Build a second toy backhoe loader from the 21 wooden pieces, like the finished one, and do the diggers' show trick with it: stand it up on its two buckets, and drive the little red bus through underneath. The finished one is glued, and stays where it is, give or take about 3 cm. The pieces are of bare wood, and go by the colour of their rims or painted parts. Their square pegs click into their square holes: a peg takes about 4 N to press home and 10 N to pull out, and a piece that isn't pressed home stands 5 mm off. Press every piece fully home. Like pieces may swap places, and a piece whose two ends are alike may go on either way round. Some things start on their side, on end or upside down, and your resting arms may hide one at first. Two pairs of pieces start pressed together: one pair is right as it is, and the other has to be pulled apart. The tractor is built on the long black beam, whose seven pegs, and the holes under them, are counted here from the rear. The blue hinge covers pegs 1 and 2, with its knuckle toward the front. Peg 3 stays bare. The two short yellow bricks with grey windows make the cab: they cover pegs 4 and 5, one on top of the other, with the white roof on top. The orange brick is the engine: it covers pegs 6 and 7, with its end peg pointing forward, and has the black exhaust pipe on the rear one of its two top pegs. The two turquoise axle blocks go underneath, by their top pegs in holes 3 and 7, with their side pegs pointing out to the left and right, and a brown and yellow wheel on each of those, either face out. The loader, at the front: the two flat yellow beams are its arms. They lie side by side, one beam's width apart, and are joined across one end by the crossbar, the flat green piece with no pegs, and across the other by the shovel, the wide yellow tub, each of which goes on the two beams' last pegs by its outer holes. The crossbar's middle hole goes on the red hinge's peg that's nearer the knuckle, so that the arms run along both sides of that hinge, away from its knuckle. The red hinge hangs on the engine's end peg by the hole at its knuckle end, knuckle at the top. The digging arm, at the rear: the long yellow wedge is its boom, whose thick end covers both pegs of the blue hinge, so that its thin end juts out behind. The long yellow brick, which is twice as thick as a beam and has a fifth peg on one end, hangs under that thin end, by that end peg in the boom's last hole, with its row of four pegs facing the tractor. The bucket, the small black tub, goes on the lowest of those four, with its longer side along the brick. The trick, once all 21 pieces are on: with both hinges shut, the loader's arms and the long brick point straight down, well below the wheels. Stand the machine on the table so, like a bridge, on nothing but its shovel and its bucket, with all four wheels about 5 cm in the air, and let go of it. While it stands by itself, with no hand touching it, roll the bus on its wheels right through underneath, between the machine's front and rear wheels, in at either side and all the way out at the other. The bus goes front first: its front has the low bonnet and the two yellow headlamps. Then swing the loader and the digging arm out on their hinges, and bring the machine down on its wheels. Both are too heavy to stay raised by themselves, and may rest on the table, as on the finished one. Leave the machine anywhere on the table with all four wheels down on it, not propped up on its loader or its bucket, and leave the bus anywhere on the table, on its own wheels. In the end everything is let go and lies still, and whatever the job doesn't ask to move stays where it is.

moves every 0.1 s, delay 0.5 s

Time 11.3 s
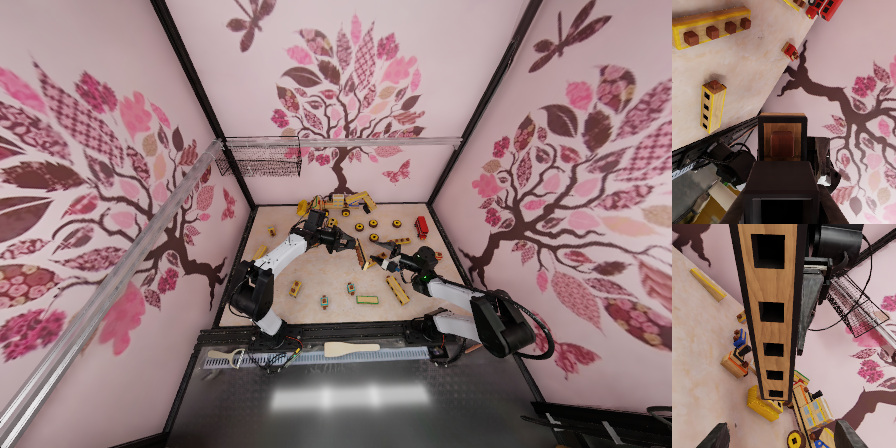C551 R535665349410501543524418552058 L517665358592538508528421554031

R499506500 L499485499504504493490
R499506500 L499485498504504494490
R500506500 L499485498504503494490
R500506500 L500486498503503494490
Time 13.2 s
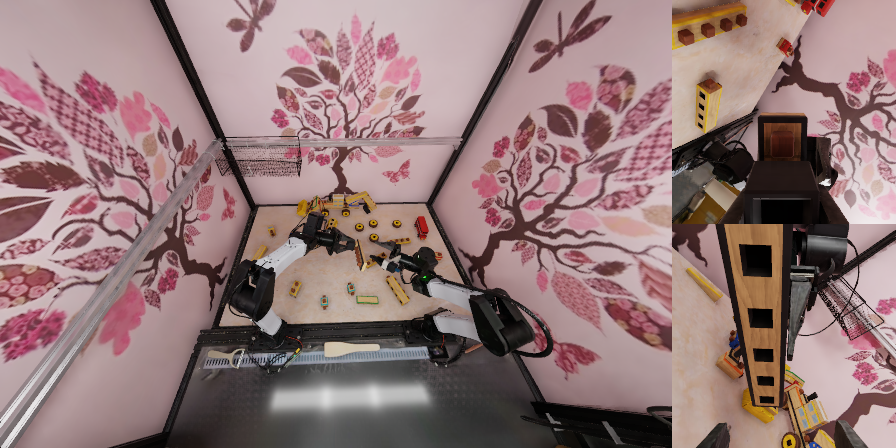C551 R535665349410500543525417551058 L517667358594534508525419553031

R500502500 L499485498503503495490
R500502500 L499485498503503495490
R500503500 L500484498503503495490
R500502500 L500484498503503495490
R500502499 L499484498503503495490
R500502500 L499484498503503495490
R500502500 L499485498503503495490
R500502500 L499484498503503495490
R500502500 L500484498503503495490
R500502500 L500484498503503495490
R500502500 L499484498503503495490
R500502499 L499484498503503495490
R500502499 L500484498503503495490
L500484498503503495490
L499484498503503495490
L499484498503503495490
L500484498503503495490
R494503501499499501500 L500485498503503495490
R489504503 L499484498503503495490
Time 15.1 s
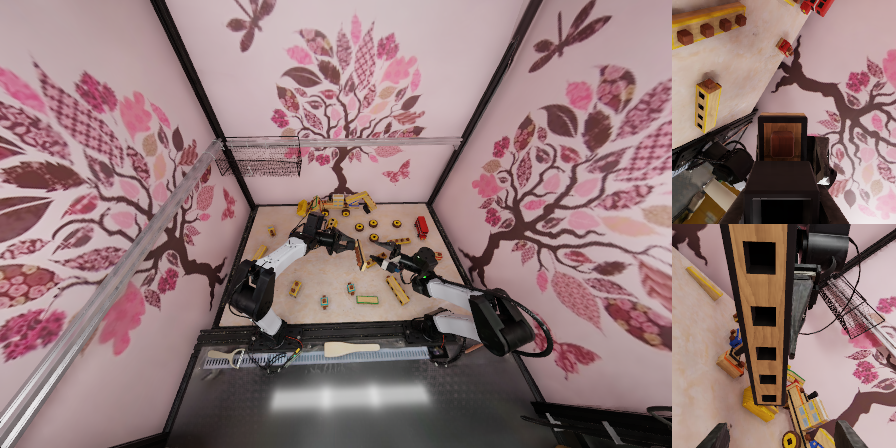C551 R535665349410500544525418551058 L517667358594534508525419553031

R481507507498499503500 L499484498503503495490
R476505511499499505500 L499485498503503495490
R474498514501500506500 L500484498503503495490
R475488516503501507500 L499484498503503495490
R481478516506502507500 L499484498503503495490
R486478514506502506500 L499484498503503495490
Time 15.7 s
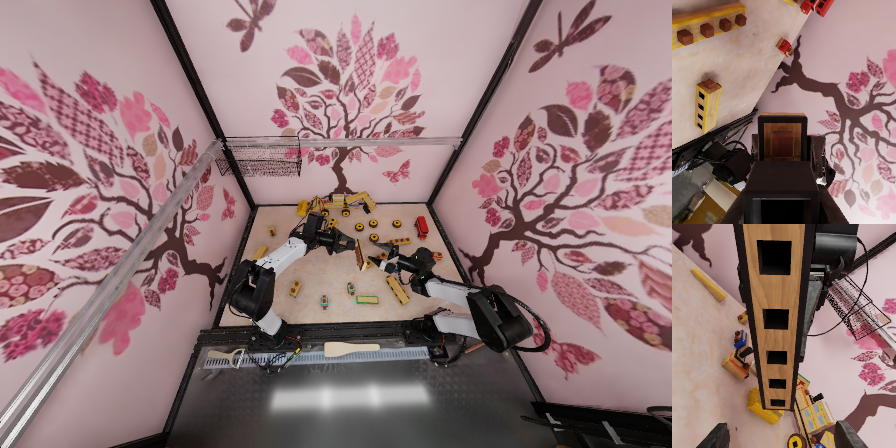C551 R532669349409502542523419554058 L517667358594534508525419553031

R491482512505502505500 L499485498503503495490
R491484510504501504500 L500485497503504495490
R493484508504500504500 L501485496503504495490
R495484507503500504500 L502485496503504495490
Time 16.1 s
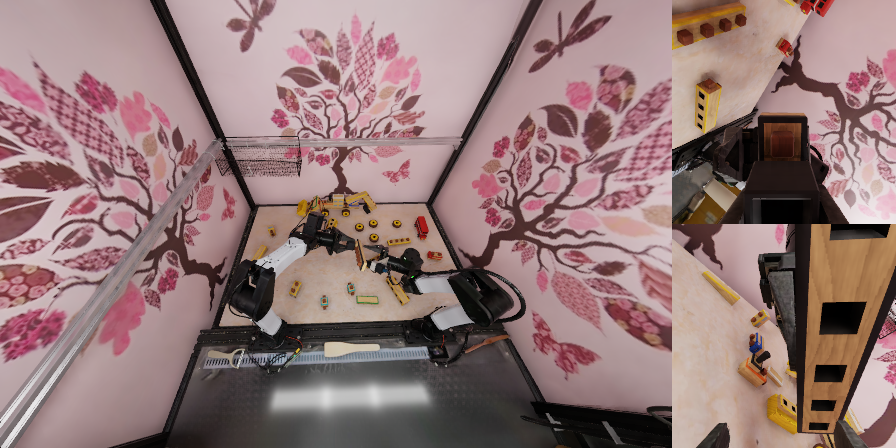C551 R524673351408502540523421557058 L517667358594534508525419553031

R496485506503500503500 L503485495503504495490
R496485505503500503500 L503485495503504495490
R496485505503500503500 L503485495503504495490
R496485505503500503500 L503486495503504495490
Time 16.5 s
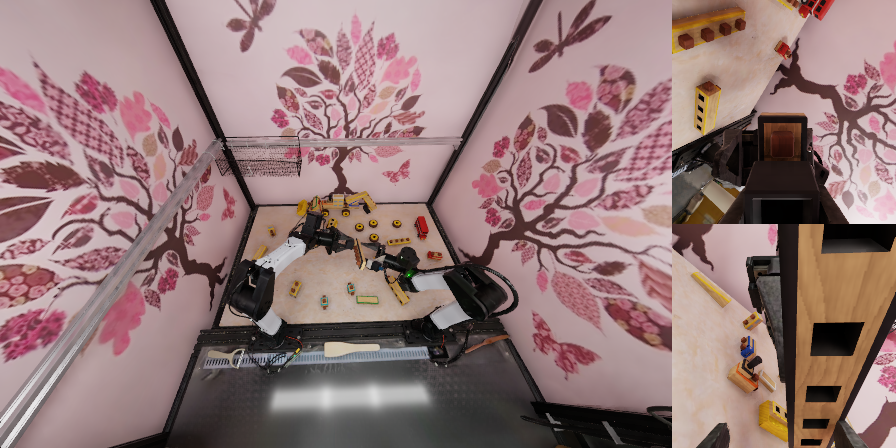C551 R522672353409501541525421556058 L515667359594534510524419554031

R496485505503500503500 L503486495503504495490
R497485505503499503500 L503486495503504495490
R497486504503499503500 L503486494503504495490
R496486504503499503500 L503486494502504496490
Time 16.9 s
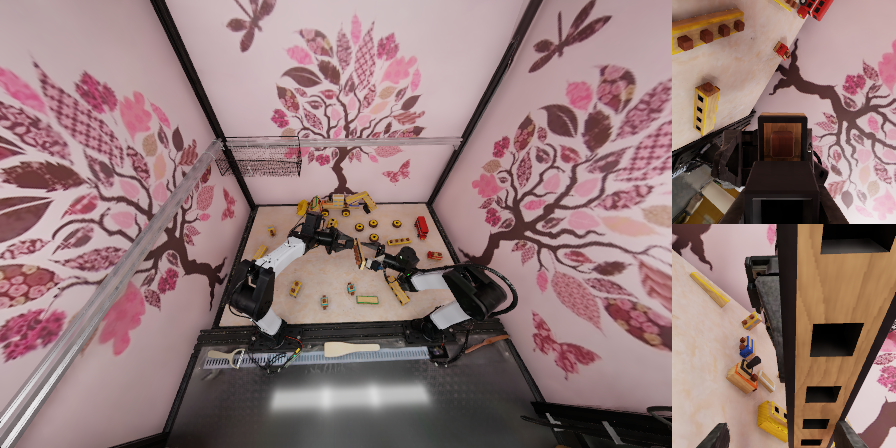C551 R522672353409501542525421556058 L515667360594534510524419553031

R497486504503499503500 L502487494502504496490
R496486504503499503500 L502487494502504496490
R496486504503499503500 L503487494502504496490
R496486504503499503500 L503487494502504496490
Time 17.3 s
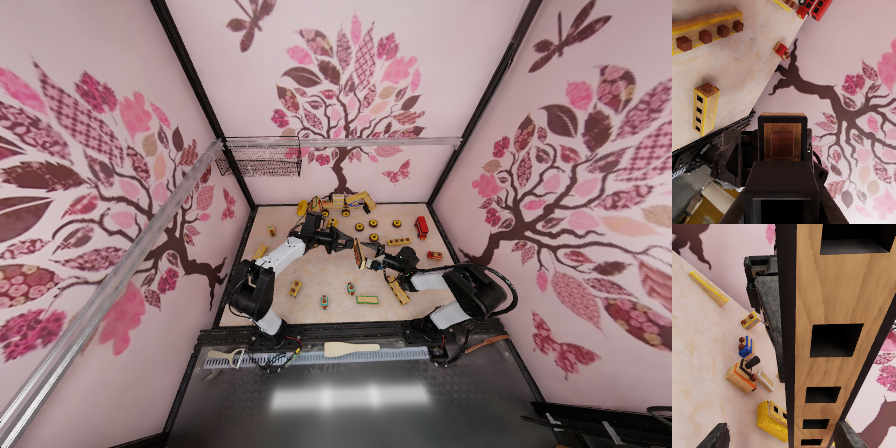C551 R521672353409501542525421556058 L515666360594533510523418553031

R497486504503499503500 L503487494502504496490
R496486504503499503500 L502487494502504496490
R497487503503499503500 L503488494502504496490
R497488503503499503500 L503489493502504497490
R497489503503499503500 L503489493501504497490
R497489503503499503500 L503489493501504497490
R497489503503499503500 L503489493501504497490
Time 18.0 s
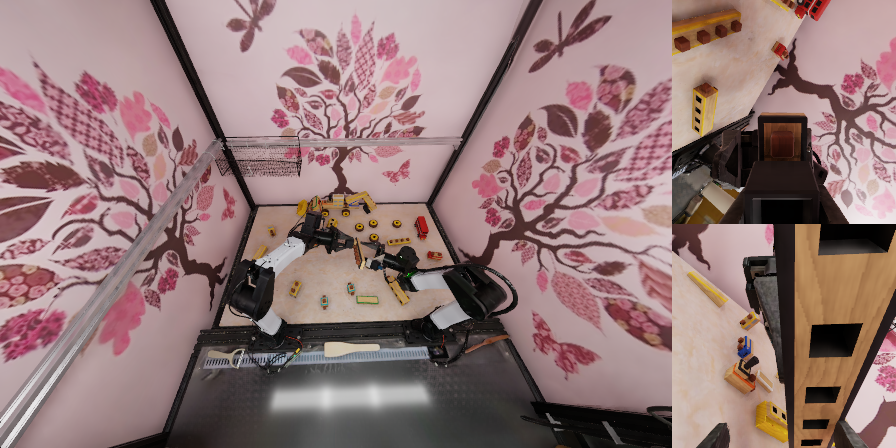C551 R521671353409500542526421555058 L515666360594533510523418552031

R497489503503499502500 L503489493501504497490
R497489502503499502500 L503489493501504497490
R498489502502499502500 L503490493501504497490
R498490502502499502500 L503491493501504497490
R498491502 L503491493501503497490
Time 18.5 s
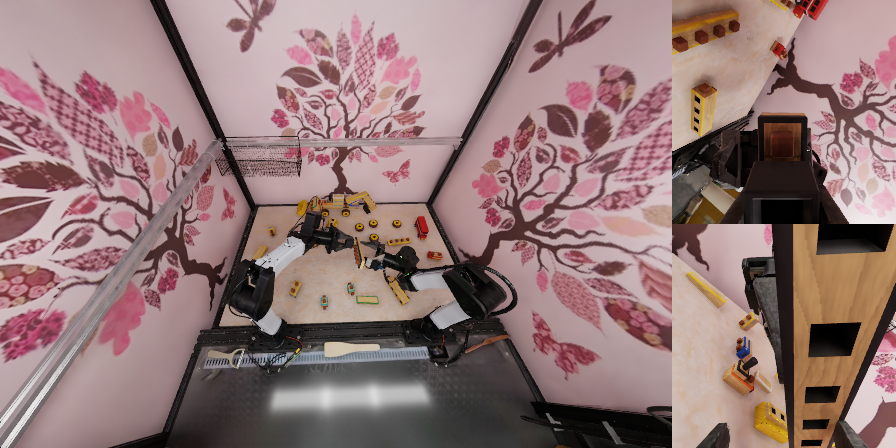C551 R521671354409500542526421555058 L515666360594532510523418552031

R498491502 L503492493501503498490
R498491502 L503492493501503498490
R498492502 L503493494501503498490
R498493502 L503493494501503498490
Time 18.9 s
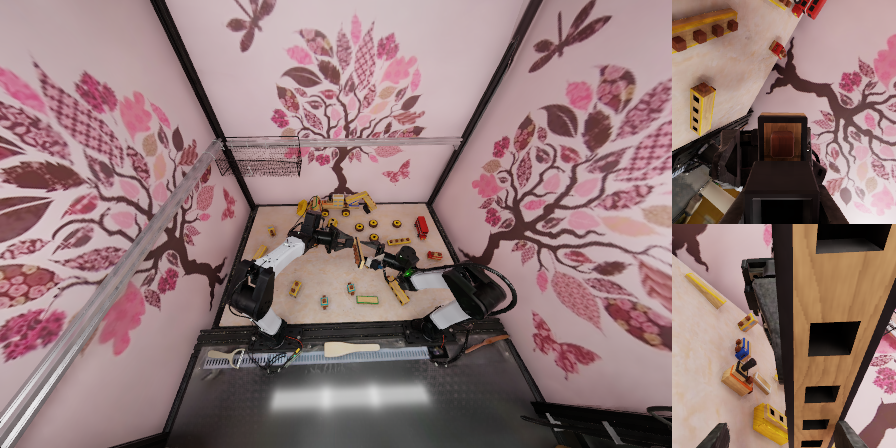C551 R521671354409499542526421555058 L515665360594532510522418552031

R498493502 L503494494501503498490
R498493502 L503493494501503498490
R498493502 L503493494501503498490
R498493502 L503494494501503498490
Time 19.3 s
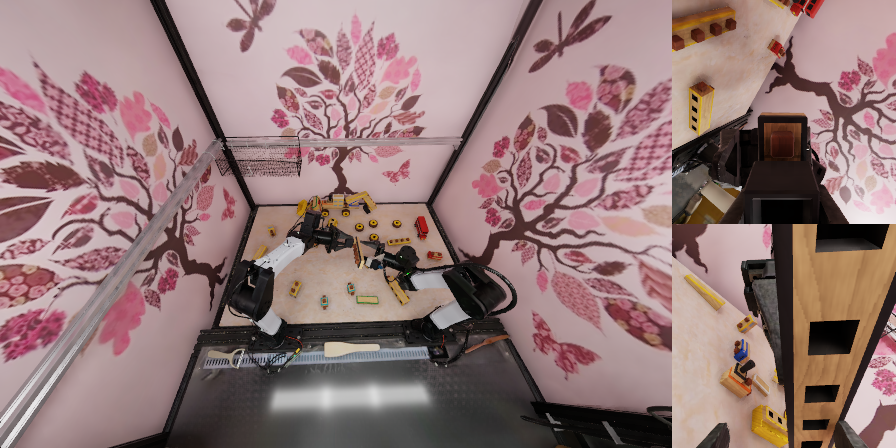C551 R521670354409499541526420554058 L515665360594531510522417552031

R499493502 L504494493501503498490
R499495502 L504495493500503498490
R499496501 L504497493499503499490
R499497500 L504498492499504499490
R499498500 L504498492499504499490
R500498500 L504498492499504499490
R500498500 L504498492499504499490
L504498492499504499490
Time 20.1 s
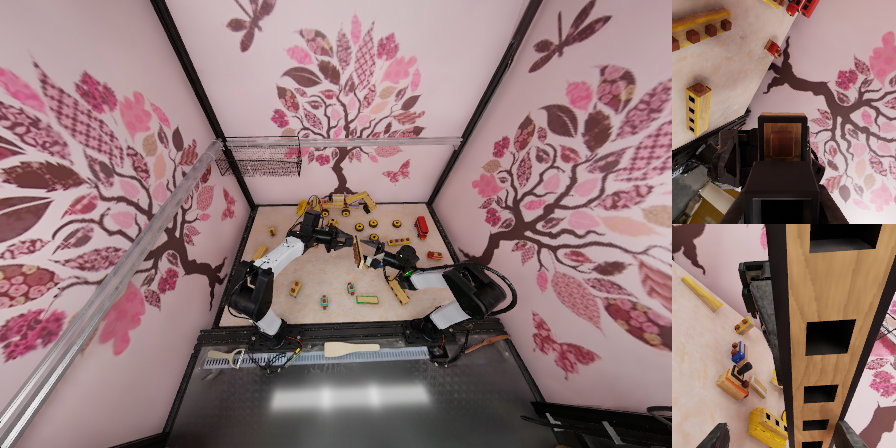C551 R521669354409498541527420554058 L515664361595531511521416550031

R500498500 L504498492499504499490
R500498500 L504498492499503499490
R500498501 L504498493499503499490
L504499493499503499490
L504499493499503499490
L504498493499503499490
L504498493499503499490
L504499493499503499490
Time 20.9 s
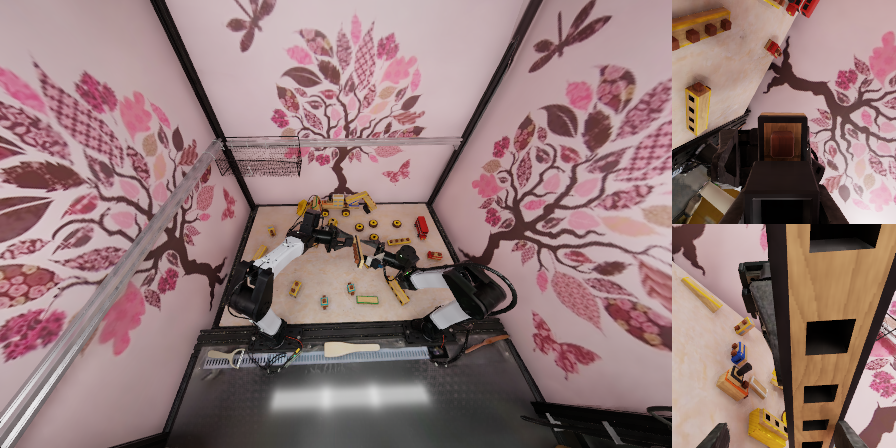C551 R521669354409497541527420554058 L515664361595531511521416551031

L504498493499503499490
L504499493499503499490
L504499493499503499490
L504498493499503499490
L504499493499503499490
R499496503502500500500 L504499493499503499490
R497493505 L504498493499503499490
R496491506503500499500 L504499493499503499490
R495489507504500499500 L504500492499503499490
R496490506504500498500 L505502491498504499490
R496490505504500499500 L506503489498504500490
R497490504504500499500 L507503488498504500490
R497489504505500499500 L508504487498505500490
R497489504505500499500 L508504487497505500490
R498489503505500500500 L509504486497505500490
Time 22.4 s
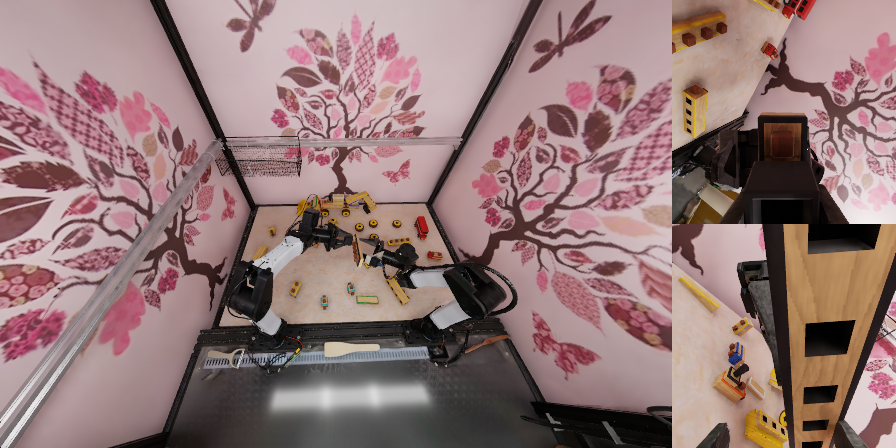C551 R520667356409498541526420554058 L514662362595530513520415550031

R498489502504500500500 L510504485497505500490
R499490502504501500500 L510505485497505500490
R498490501504500500500 L510505485497506500490
R498490501504500501500 L510505485497505500490
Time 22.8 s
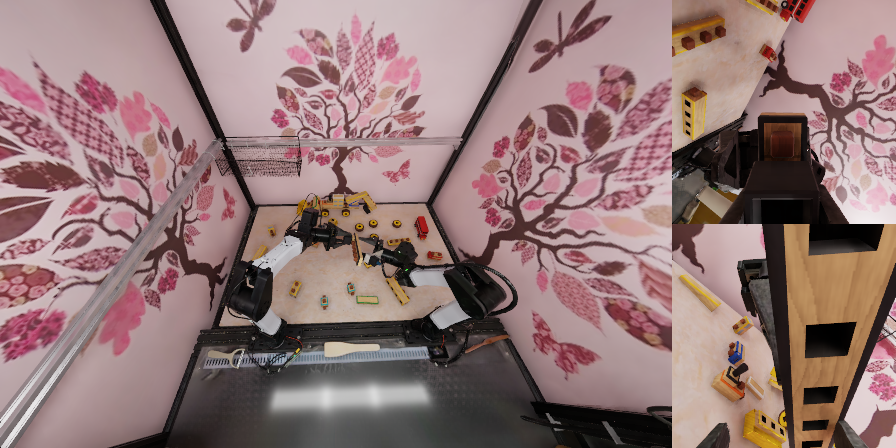C551 R519667356409499541525419554058 L513662363595530513520415550031

R499490501504500501500 L510504485497506500490
R498490501504500501500 L510505485497505500490
R498490501504500501500 L510505485497505500490
R499490502504500501500 L510505485497506500490
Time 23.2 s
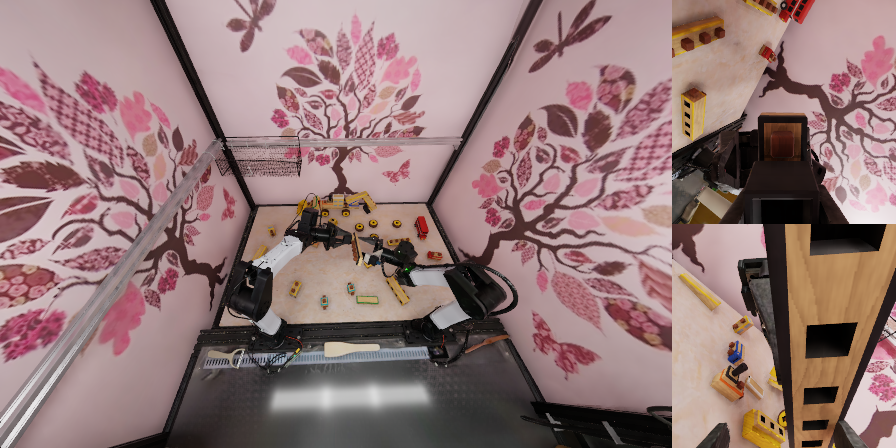C551 R519667356409499541525419553058 L513662363595530514519415549031

R498490501504500501500 L510505485497506500490
R498490501504500501500 L510505485497505500490
R498490501504500501500 L510505485497505500490
R498490501504500501500 L510505485497506500490
R498490501504500501500 L510505485497506500490
R498490501504500501500 L510504485497505500490
R498490501504500501500 L510505485497505500490
R498490501504500501500 L510505485497505500490
R498490501504500501500 L510505485497506500490
R499490501504500501500 L510505485497506500490
R498490501504500501500 L510505485497505500490
R498490501504500501500 L510505485497505500490
R498490501504500501500 L510505485497506500490
R498490501504500501500 L510505485497505500490
R499490502504500501500 L510505485497505500490
R498490502504500501500 L510505485497505500490
R498490501504500501500 L510505485497506500490
R498490501504500501500 L510505485497506500490
R498490502504500501500 L510504485497505500490
R498490501504500501500 L510505485497505500490
R498490501504500501500 L510505485497506500490
R498490501504500501500 L510505485497506500490
R498490501504500501500 L510505485497505500490
R498490501504500501500 L510505485497506500490
R498490501504500501500 L510505485497505500490
R498490501504500501500 L510505485497505500490
R498490501504500501500 L510505485497506500490
R499490501504500501500 L510505485497505500490
R498490501504500501500 L510505485497505500490
R498490501504500501500 L510505485497505500490
R498490501504500501500 L510505485497506500490
R498490501504500501500 L510505485497506500490
R498490501504500501500 L510505485497505500490
R498490501504500501500 L510505485497505500490
R499490501504500501500 L510505485497505500490
R498490501504500501500 L510505485497505500490
R498490501504500501500 L510505485497506500490
R498490501504500501500 L510505485497505500490
R498490501504500501500 L510505485497505500490
R498490501504500501500 L510505485497505500490
R498490501504500501500 L510505485497506500490
R498490501504500501500 L510505485497506500490
R498490501504500501500 L510505485497505500490
R496483507505500500500 L510505485497505500490
R493477514506499500500 L510505485497506500490
R492475512506498500500 L510505484497506500490
R493476508507498500500 L512507482496506500490
R494482503506499501500 L513513478494507501490
R495484501506500501500 L514515476493508502490
R495485501506500501500 L514516475492508502490
R495485501506500501500 L514515475492508502490
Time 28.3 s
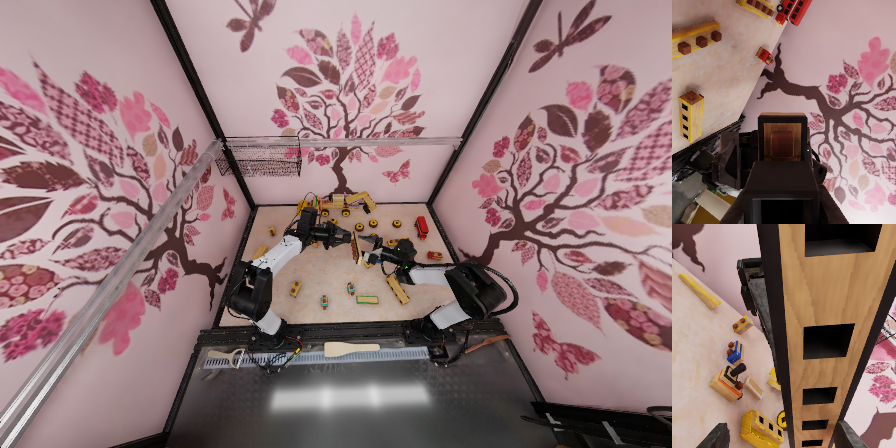C551 R518665359408500540523419553058 L512660365595528516518413547031

R497487501506500501500 L514515475492508502490
R498489502506500502500 L514515475492508501490
R498490501506500502500 L514515475493508501490
R498492501506500502500 L514515475493508501490
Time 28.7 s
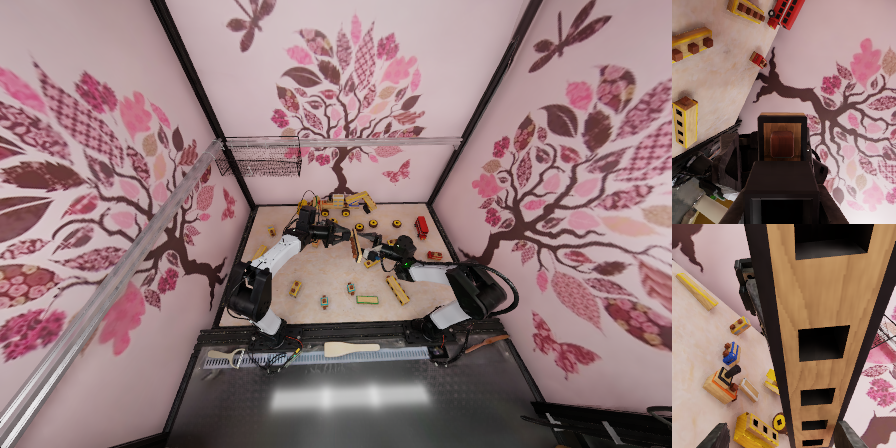C551 R518664359408500539523418553058 L512659365595528517517413546031

R498493501506500502500 L514515475493508501490
R498494501505500502500 L514515475492508501490
R498495500505500501500 L514516475492508502490
R498495500505500501500 L514516475492508502490
R498495500504501501500 L514516475492508502490
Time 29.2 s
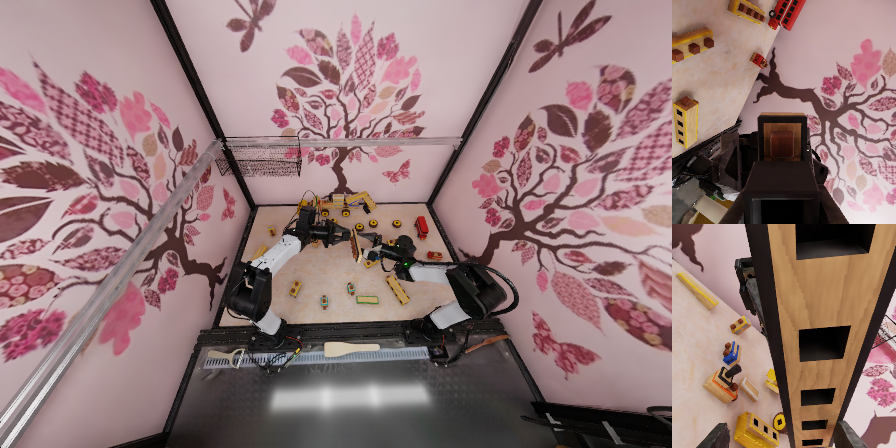C551 R518665359408500539523418553058 L512659365594528517517413546031

R498495500504501501500 L514516475492508502490
R498495500504501501500 L514516475492508502490
R498495500504501501500 L514516475492508502490
R498495500504501501500 L514516475492508502490
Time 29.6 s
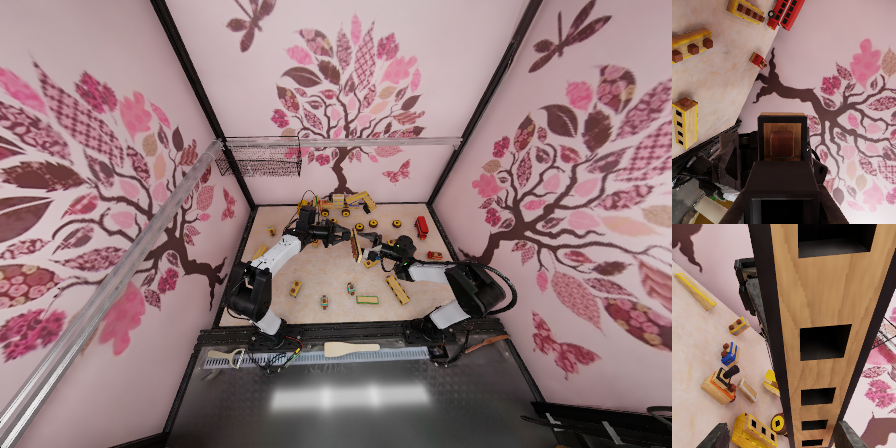C551 R518664360408499539523418552058 L512659365594528517517413546031

R498495500504501501500 L514516475492508502490
R498495500504501501500 L514516475492508502490
R499495500504501501500 L514516475492508502490
R498495500504501501500 L514516475492508502490
R498495500504501501500 L514516475492508502490
R498495500504501501500 L514516475492508502490
R498495500504501501500 L514516475492508502490
R498495500504501501500 L514516475492508502490
R498495500504501501500 L514516475492508502490
R498495500504501501500 L514516475492508502490
R498495500504501501500 L514516475492508501490
R498495500504501501500 L514516475492508502490
R498495500504501501500 L514516475492508502490
R498495500504501501500 L514516475492508502490
R498495500504501501500 L514516475492508502490
R498495500504501501500 L514516475492508502490
R498495500504501501500 L514516475492508502490
R498495500504501501500 L514516475492509502490
R498495500504501501500 L514516475492508502490
R498495500504501501500 L514516475492508502490
R498495500504500501500 L514516475492508502490
R498495500504500501500 L514516475492508502490
R498495500504501501500 L514516475492508502490
R498495500504501501500 L514516475492508502490
R498495500504501501500 L514516475492508502490
R498495500504501501500 L514516475492508502490
R498495500504500501500 L514516475492508502490
R498495500504501501500 L514516475492508502490
R498495500504501501500 L514516475492508502490
R498495500504501501500 L514516475492508501490
R498495500504501501500 L514516475492508502490
R498495500504501501500 L514516475492508502490
R498495500504501501500 L514516475492508502490
R498495500504501501500 L514516475492508502490
R499495500504501501500 L514516475492508501490
R498495500504501501500 L514516475492508502490
R498495500504501501500 L514516475492508502490
R498495500504501501500 L514516475492508502490
R498495500504501501500 L514515475492508501490
R498495500504501501500 L514516475492508501490
R498495500504501501500 L514516475492508502490
R498495500504501501500 L514516475492508502490
R498495500504501501500 L514516475492508502490
R498495500504501501500 L514516475492508501490
R498495500504501501500 L514516475492508502490
R498495500504501501500 L514516475492508502490
R498495500504500501460 L514516475492508502490
R499495500504501501460 L514516475492509502490
R497498498503499500461 L514513477494508501490
R495499496502498500480 L514511479495508500490
R497495498504500501493 L514512478494508500490
R496495498504500501494 L514512478494508500490
R496495497504499501500 L514512478494507501490
R496495497504499501500 L514512479494507501490
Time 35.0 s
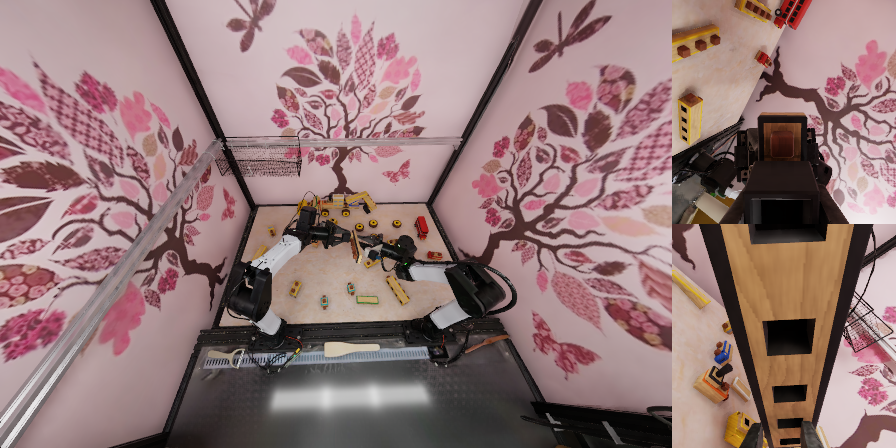C551 R519664360408499540523418552008 L512660364594529516518414547031

R496495497504499501500 L514512479494507501490
R496495497504499501500 L514512479494507501490
R496495497504499501500 L514512478494508501490
R496495497504499501500 L514512479494507501490
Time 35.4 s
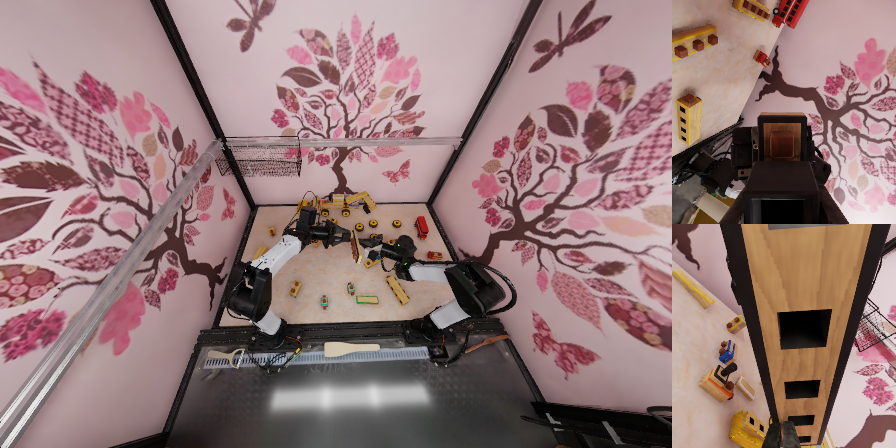C551 R519664360408499540523418552000 L512660364594529516518414547031

R496495497504499501500 L514512479494507501490
R496495497504499501500 L514512479494507501490
R496495497504499501500 L514512479494507500490
R496495497504500501500 L514512479494507500490
R496495497504500501500 L514512479494507501490
R496495497504499501500 L514512479494507501490
R496495497504499501500 L514512479494507501490
R496495497504499501500 L514512479494507500490
R496495497504499501500 L514512479494507500490
R496495497504499501500 L514512479494507501490
R496495497504499501540 L514512479494507501490
R496494497504499501540 L514512479494507501490
R495497497503499500540 L514511480495507500490
R493502494501498499519 L515505483498507499490
R493503494500497499512 L516504484498507498490
R492504493500497499500 L516501485499507497490
R492504493500497499500 L516500485499507497490
R492504493500497499500 L516500485500507497490
R492504493500497499500 L516500485500507497490
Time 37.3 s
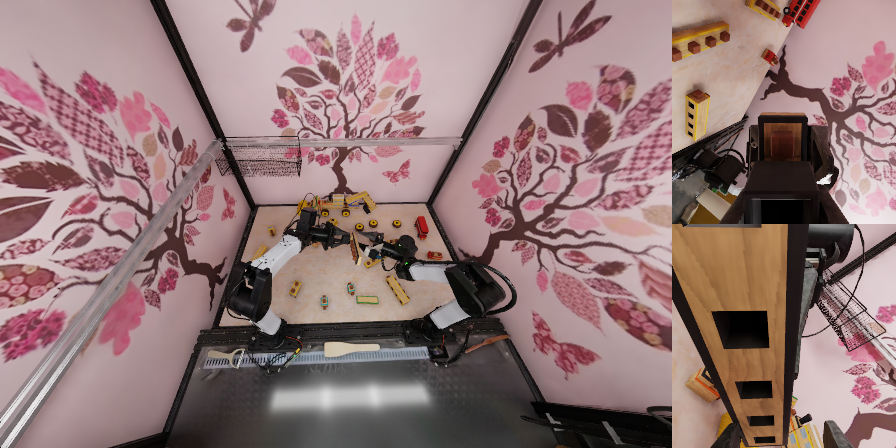C551 R520662362410496542526416548050 L512663363594532514520416551031

R492504493500497499500 L516500485500507497490
R492504493500497499500 L516500485499507497490
R498504490500497499500 L516500485499507497490
R505505487500497498500 L516500485499507497490
R515506482500497498500 L516500485500507497490
R525506478499497498500 L516500486499507497490
R535504471498499498500 L511501490499505498490
R544503468496501497500 L505503496
R537511472494503497500 L499506506499497501490
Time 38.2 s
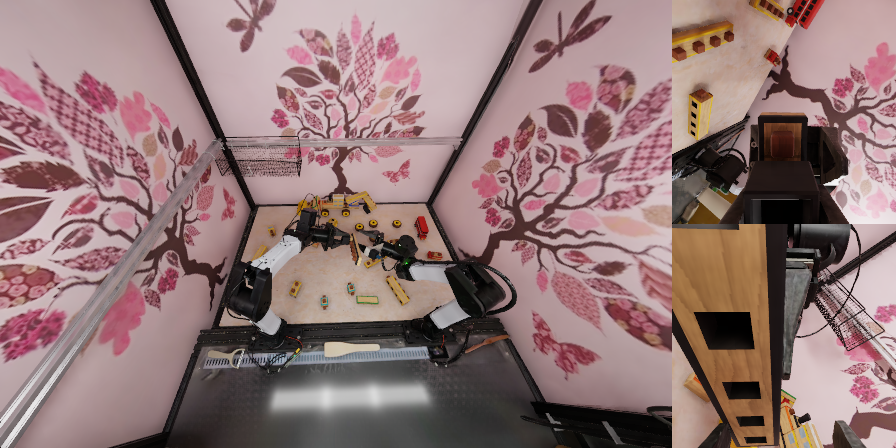C551 R520662362410496542526416548057 L512663362594532514521417551031

R524521478492502497500 L493508515500493502490
R506536490489500497500 L493510517501491503490
R498541498489499497500 L492510518501491503490
R498532500492500497500 L492510518501491503490
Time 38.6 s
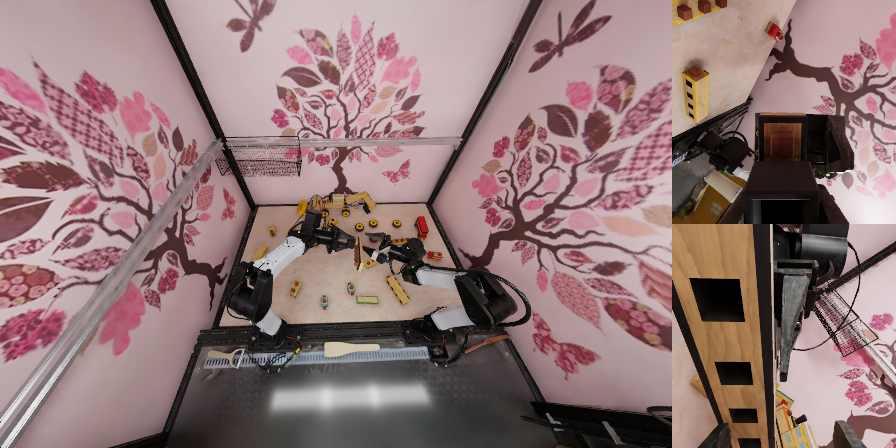C551 R527659356409494541526415546057 L517661356596528503523416549031

R500522498495500498500 L492511518501491504490
R502514495497501499500 L492511519501491504490
R502513495497501499500 L492511519501491504490
R502514495497501499500 L492511519501491504490
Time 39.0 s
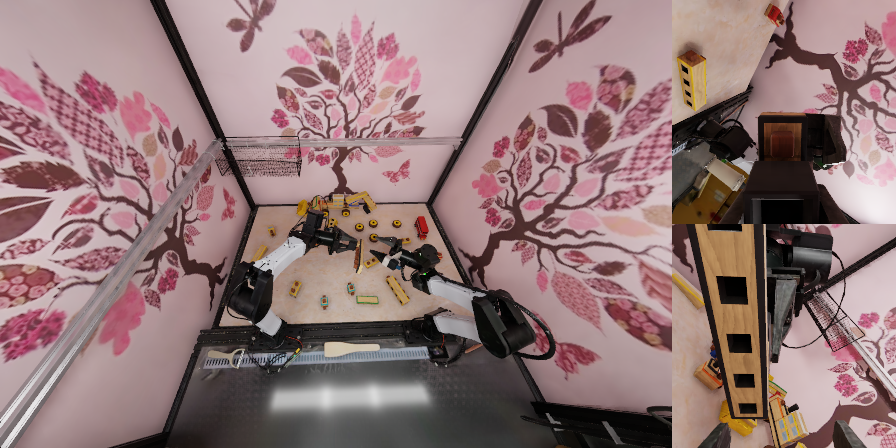C551 R534660351410495542526416547057 L518660354596526500523416549031

R503515496496501499500 L492511519501491504490
R503515496496501498500 L492511519501490504490
R503516496496501498500 L492511519501490504490
R503516496496501498500 L493511517501491504490
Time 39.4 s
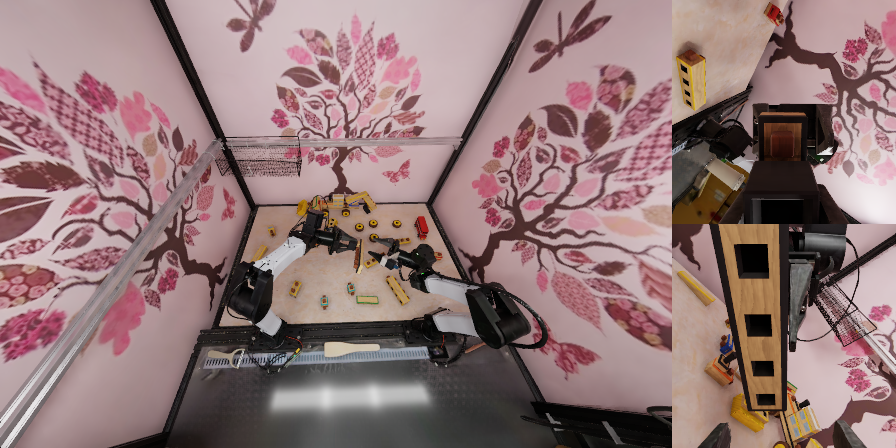C551 R533662351409496542526416548057 L518660354596526499523416549031

R503516496496501498500 L494511517501491504490
R503516496496501498500 L494511517501491504490
R503516496496501498500 L494511517501491504490
R503514497496501498500 L493511517501491504490
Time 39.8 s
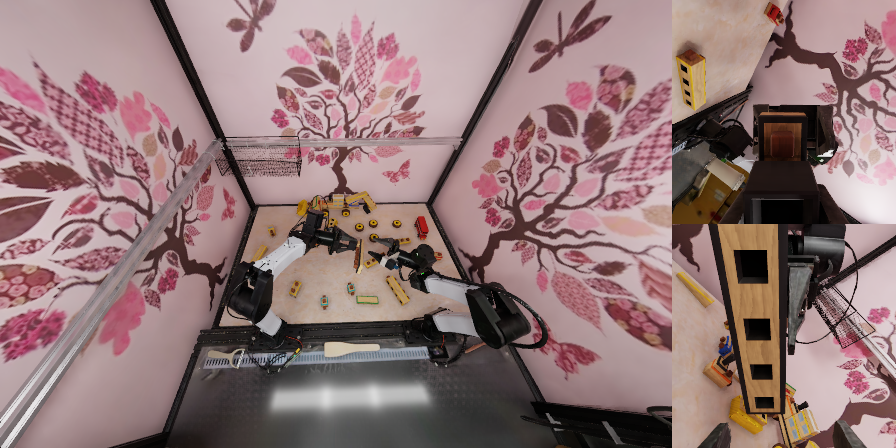C551 R533661351409496542526416548057 L518660354597526499523416549031

R502508499 L493511517501491504490
R502504500 L494511515500492504490
R502503500 L494511515500492504490
R502502500 L494511515500492504490
R502502500 L494511514500492504490
R502502500 L494511514500492504490
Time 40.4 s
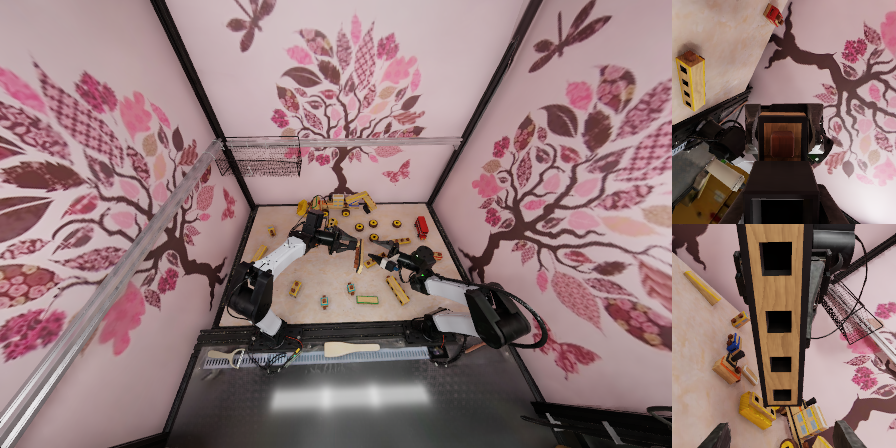C551 R533665350409498542525417551057 L518660354596526500523416549031

R502502500 L494511514500492503490
R502502500 L494511514500493503490
R502502500 L494511514501493503490
R502502500 L494510514501493504490
L495510514501493504490
L495510514501493504490
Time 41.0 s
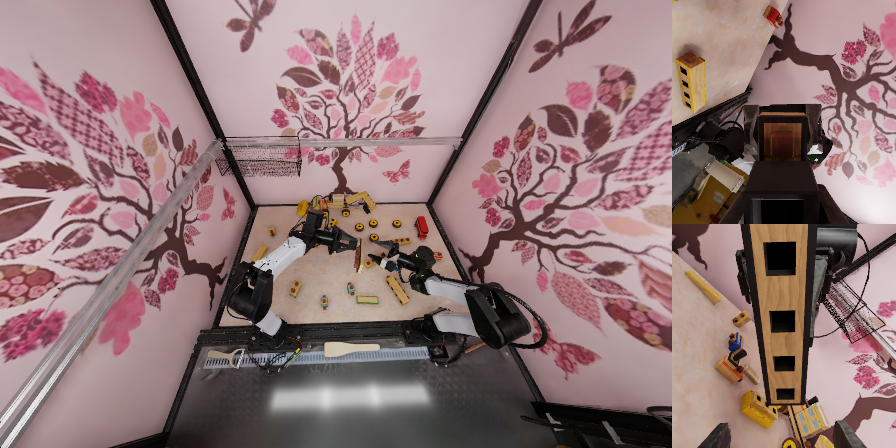C551 R533665350409499542525418551057 L518660354596526500523416549031

L494510514501493504490
L494510514501493504490
L495510514501493504490
L495510514501493504490
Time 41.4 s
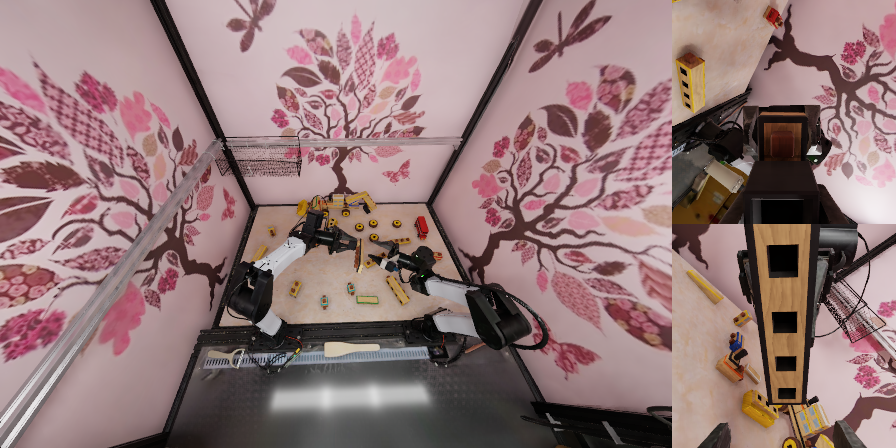C551 R534665350409499542524417551057 L518661355596526500523416549031

L495510514501493504490
L494510514501493504490
L494510514501493504490
L495509512500494503490
L496509510500494503490
L496509510500495503490
L496509510500495503490
L496508509500495503490
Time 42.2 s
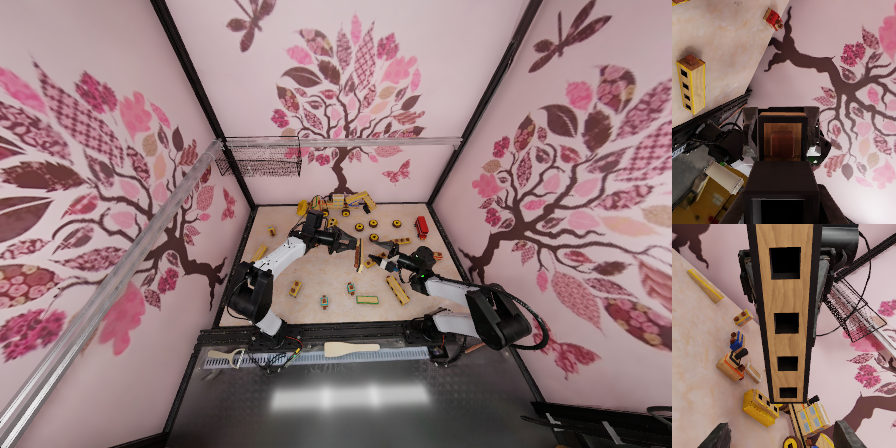C551 R534665350409499542524417551057 L518661355596527502523416549031

L496508509500495503490
L496508509500495503490
L496508509500495503490
L496508509500495503490
L497508508500496502490
L498507506500497502490
L499505503
L500503502
L500502501
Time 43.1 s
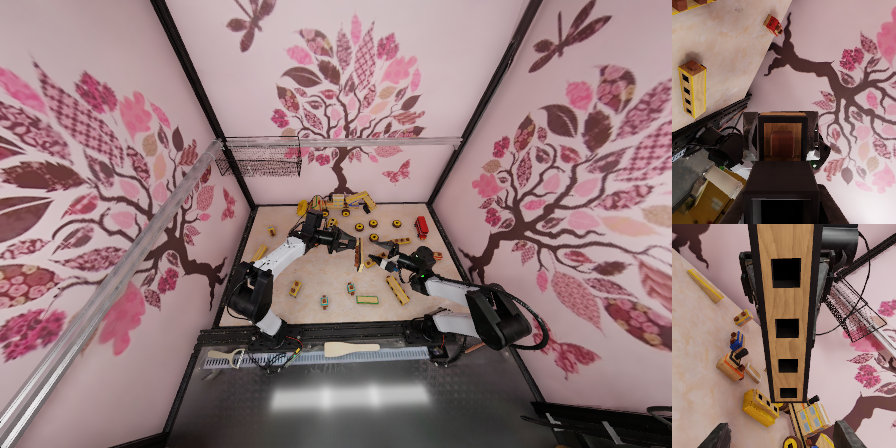C551 R534665350409499542524417551057 L517661356596528504522416549031

L500502500
hold
R493498502501501501500
R486496503
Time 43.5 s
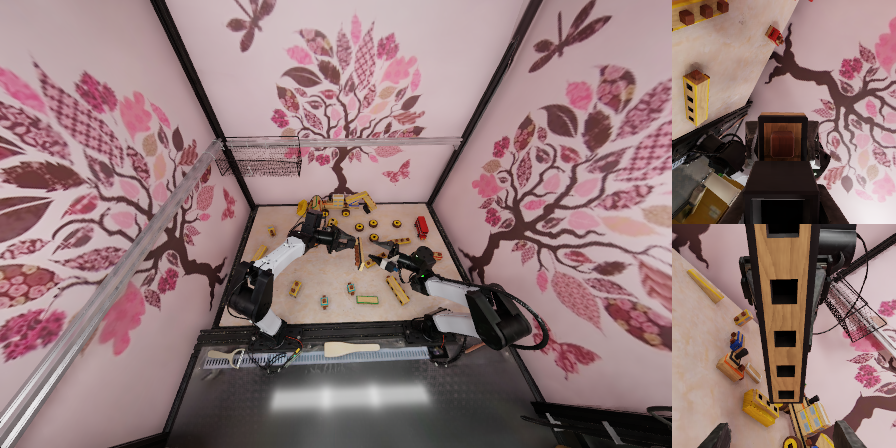C551 R534665350409499542524417551057 L517662358595530506523416550031

R476494507501502501500
R467492511
R470489515503503501500
R477488516503503501500
R485490513503503501500
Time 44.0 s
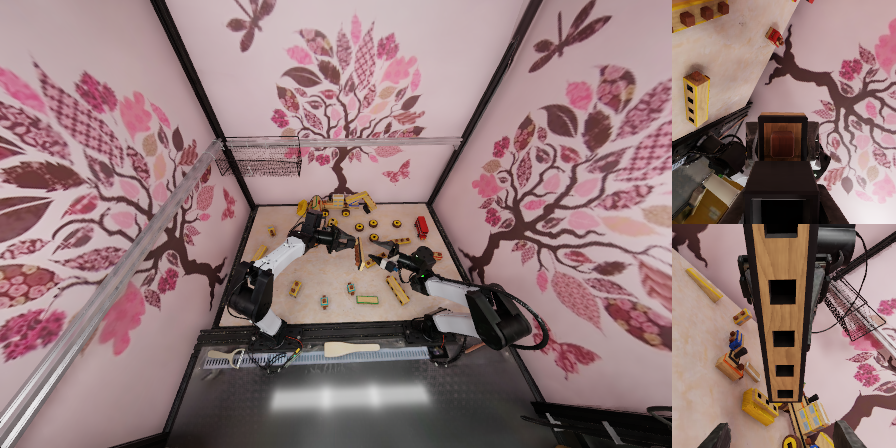C551 R533666350410499543525418551057 L517663358595530507523416550031

R488491511503502501500
R490492508
R492492505
R494491504
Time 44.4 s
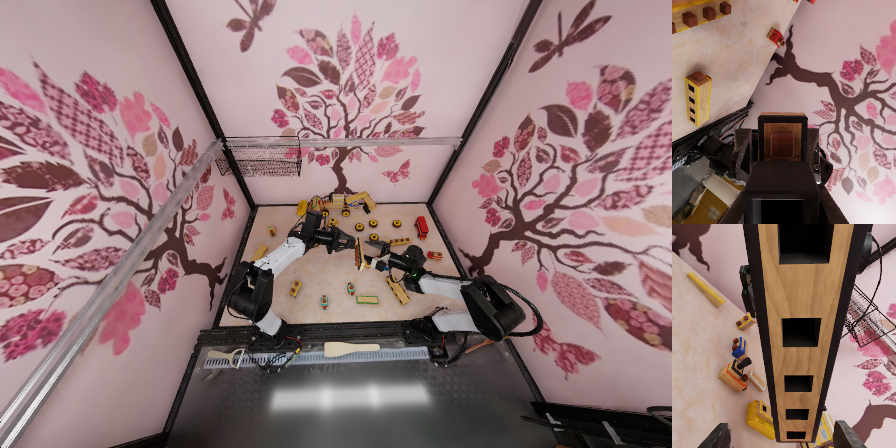C551 R525666351409501542524418552057 L517663358595530507523417550031

R494491503
R494491503
R494491503
R494491502
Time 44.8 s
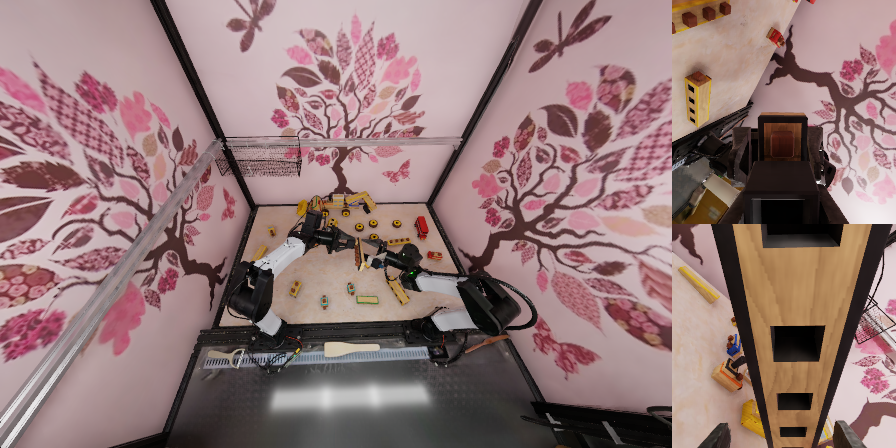C551 R522666353411501545525418551057 L517663358595530507523416550031

R494491502
R495493502
R496495501
R496495502
R496495502
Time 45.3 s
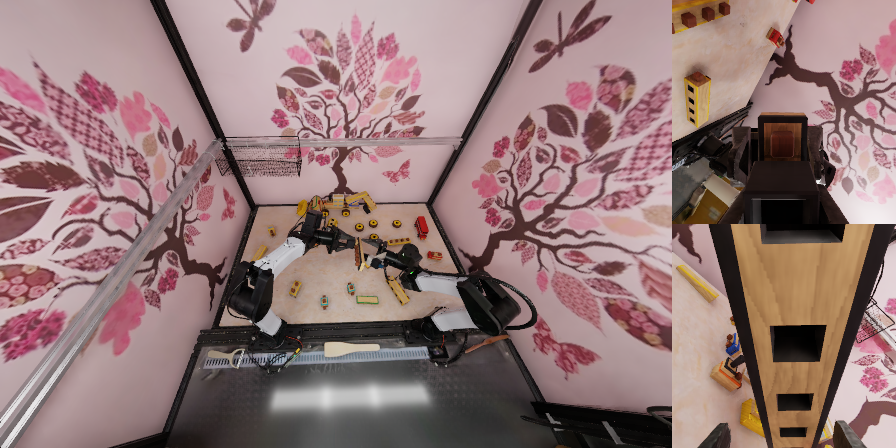C551 R522665354411501545525418551057 L517663358595530507523416550031

R496495501
R496494501
R496494501
R496494501
R496494501
R496494501
R496494501
R497495501
R498497501
R499497500
R499497500
R500497500
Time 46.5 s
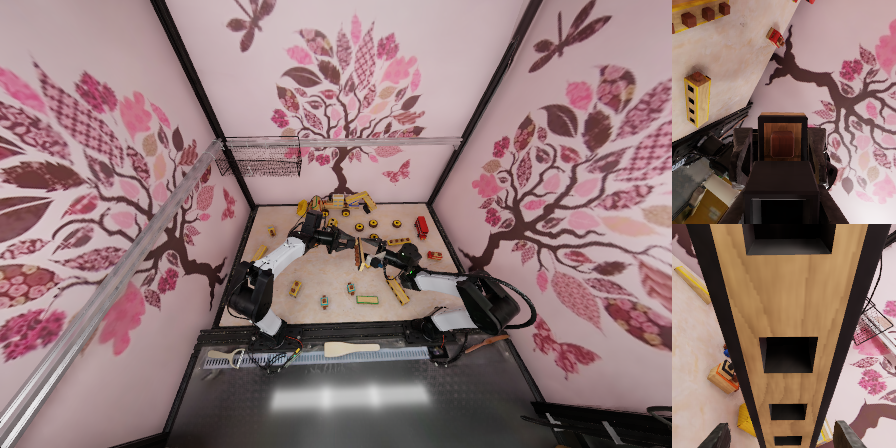C551 R521665354411500545525417550057 L517663358595530507523416550031

R500498500
R500498500
R500498500
R500498500
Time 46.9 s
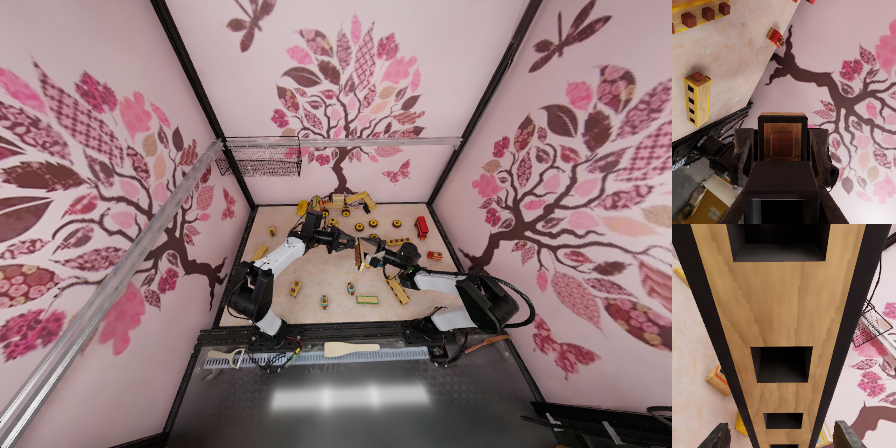C551 R521664354410499544525417550057 L517663358595530507523416550031

R500498500
R500498500
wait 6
R500500500500500500460
R500500500500500500460
R500500500500500500461
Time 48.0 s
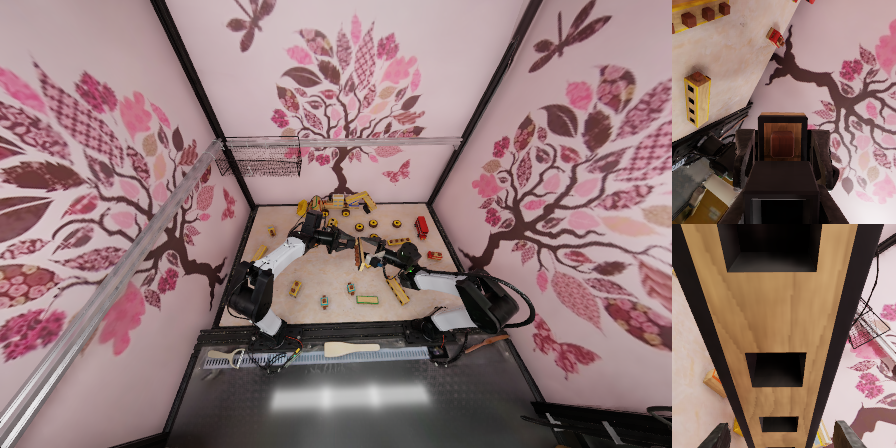C551 R521664354410499544526417549057 L517663358595530507523416550031

R500500500500500500470
R500500500500500500470
R500500500500500500470
hold
hold
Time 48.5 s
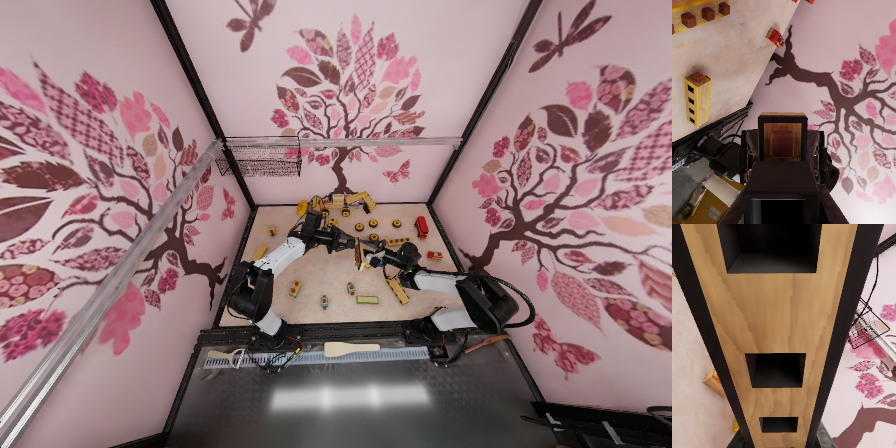C551 R521664354410499544526417549031 L517663358595530507523416550031

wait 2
R506504505499504500490 L493500508501496501490
R512509511497507499490 L487500516502492502490
R516512514496509498490 L482499521503490502490
R518515515495511498490 L477498526504487503490
R520517516494511496490 L475498529505487505490
R522519517494510494490 L473497531505487508490
R523520518494514498490 L471496532505484503490
R520516513496515503490 L475493528505484498490
R511513504496507500490 L491495510504493501490
R507510500495501496490 L500493501503500505490
R505502499498501500490 L500487502505499501490
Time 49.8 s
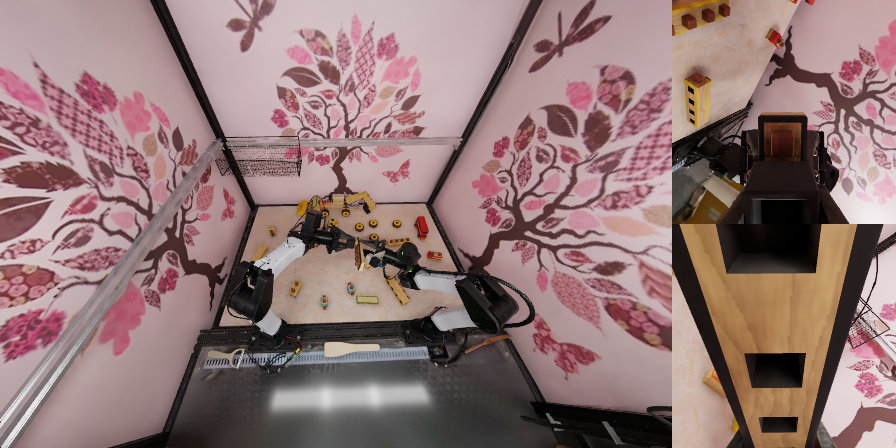C551 R522665356412501547526417549031 L514664360594532511522416550031

R504499498500503504490 L499486503505497496490
R501488487504495505490 L507494482500508495490
R499481474506485504490 L514494463497520496490
R499485474504485502490 L514489466498520496490
